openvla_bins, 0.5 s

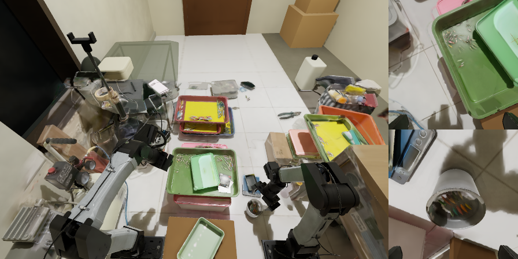R 343 370 861, -19 72 66, 51 65 -57, 92. L -143 131 733, 22 30 93, 89 32 -32, 91. Camera 1041, -3 -65 -76

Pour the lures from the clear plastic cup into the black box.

129 128 127 128 128 129 255 128 128 128 128 128 128 254
